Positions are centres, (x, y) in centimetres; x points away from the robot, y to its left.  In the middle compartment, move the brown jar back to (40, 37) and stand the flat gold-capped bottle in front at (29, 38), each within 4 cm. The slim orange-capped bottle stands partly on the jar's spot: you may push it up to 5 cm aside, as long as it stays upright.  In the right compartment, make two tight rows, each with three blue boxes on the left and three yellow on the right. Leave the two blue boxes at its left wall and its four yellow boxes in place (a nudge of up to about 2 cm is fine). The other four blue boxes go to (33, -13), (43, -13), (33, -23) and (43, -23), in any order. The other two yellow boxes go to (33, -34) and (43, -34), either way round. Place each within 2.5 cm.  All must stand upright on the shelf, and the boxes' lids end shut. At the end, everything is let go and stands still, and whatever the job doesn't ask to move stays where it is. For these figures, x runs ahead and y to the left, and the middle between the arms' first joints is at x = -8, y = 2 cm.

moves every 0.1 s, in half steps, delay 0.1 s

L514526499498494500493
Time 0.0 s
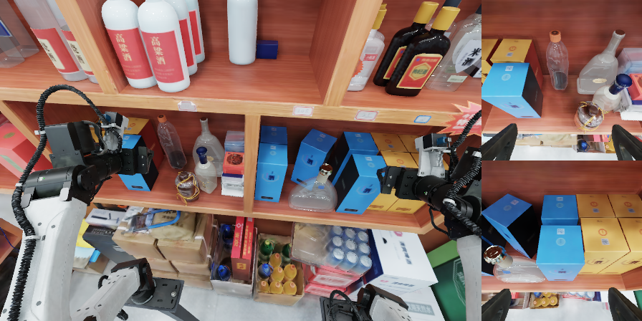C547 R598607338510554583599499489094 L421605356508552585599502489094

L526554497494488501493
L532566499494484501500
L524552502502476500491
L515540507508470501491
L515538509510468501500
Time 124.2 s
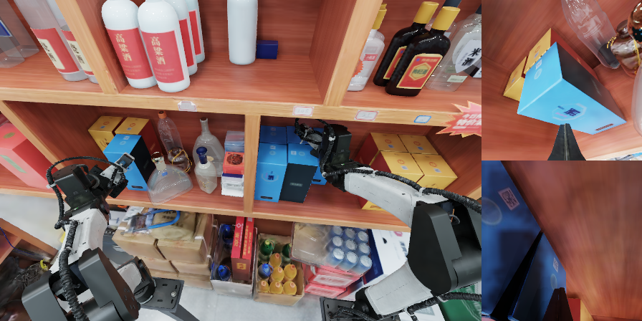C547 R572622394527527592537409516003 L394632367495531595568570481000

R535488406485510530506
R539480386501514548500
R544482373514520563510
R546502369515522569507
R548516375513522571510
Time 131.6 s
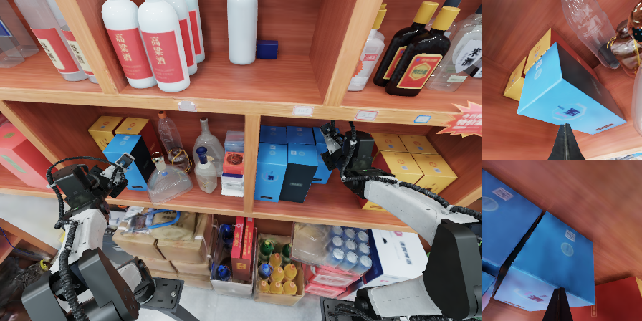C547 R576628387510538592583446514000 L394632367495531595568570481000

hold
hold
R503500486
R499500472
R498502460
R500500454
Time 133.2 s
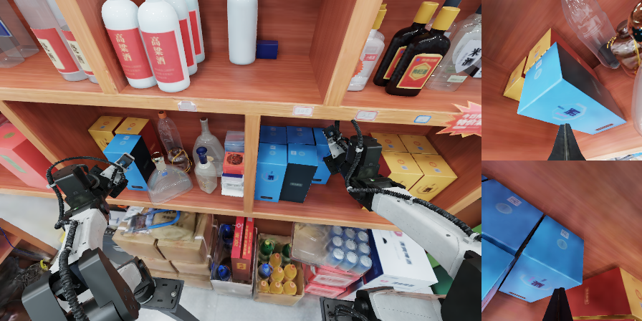C547 R575622379510534593583445511000 L394632367495531595568570481000

R518480494510512501500
R518480494510512501500
R517480492510512501500
R517480492510512501500
R518480494510512501500
R517480492510512501500
R517480492510512501500
R518480494510512501500
R517480492510512501500
R517478492510512501500
R517480492510512501500
R518480494510512501500
R517480492510512501500
R517480492510512501500
R518480494510512501500
R518480494510512501500
R517480492510512501500
R517480492510512501500
R518480494510512501500
R525482463513514509514
R531486431514518517507
R547492389515522529509
R562494369514526537500
R584512367510530543515
R604532373507530548511
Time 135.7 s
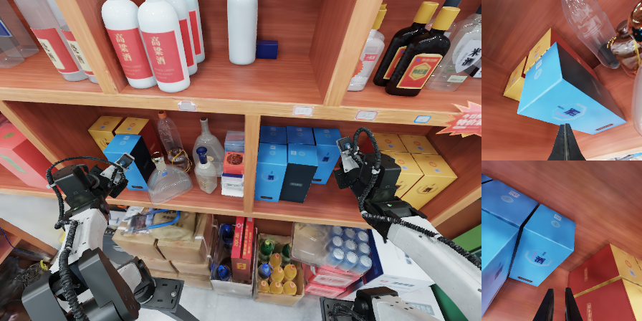C547 R580620362513530595589455502014 L394632367495531595568570481000

R606550391500524546512
R593558406498514542507
R575556428500502536507
R563554444501494532500
R556550454503488528505
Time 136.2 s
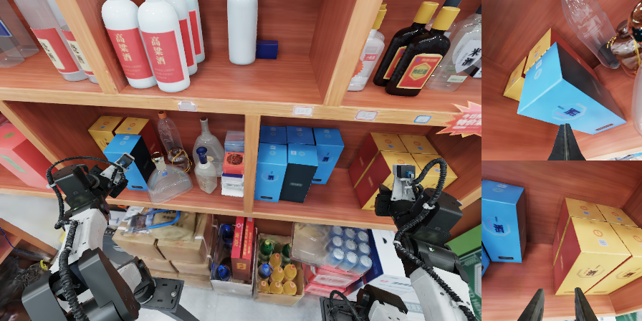C547 R606628339525533591596481481031 L394632367495531595568570481000

R554542461504484522500
R564540460506480520500
R576546458508478517500
R592544453510478517506
R600528452515478511506
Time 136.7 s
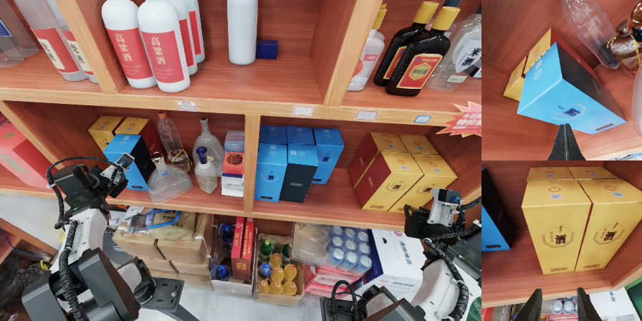C547 R626641327518540590598504478037 L394632367495531595568570481000

R608508453518478502506
R610504451518480498500
R602510452514480499500
R592522451511484505500
R549516467508486503500
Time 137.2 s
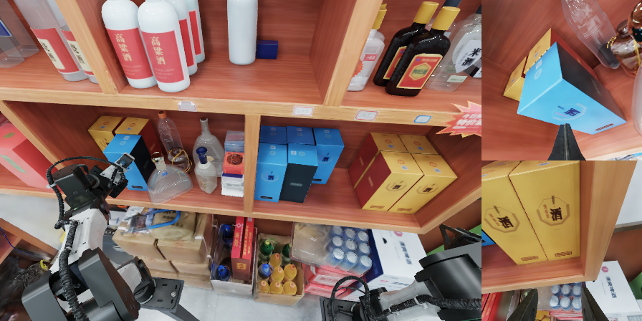C547 R653647317510536593598514484042 L394632367495531595568570481000

R508504483508490501500
R482498496506492501500
R484494498506496503500
R490494497504498504500
R494494497
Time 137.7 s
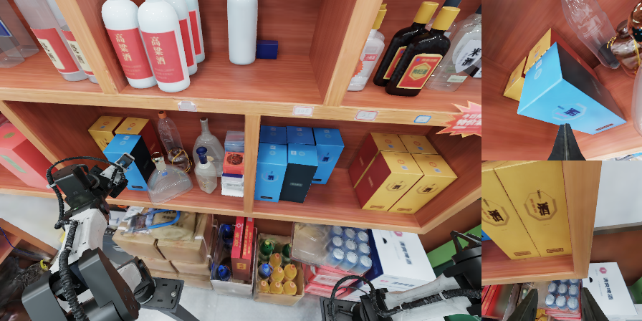C547 R654649315506535594598514488042 L394632367495531595568570481000

R494494497
R496494496
R496494496
R498494496
R498494496
R498494496
R498494496
R498494496
R498494496
R498494496
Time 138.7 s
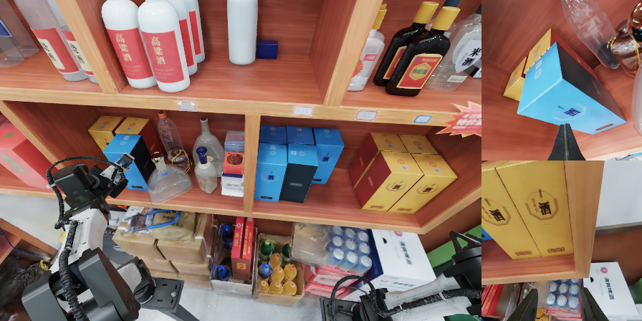C547 R654649315506535594598514489042 L394632367495531595568570481000

R498494496
R500496498
hold
hold
hold
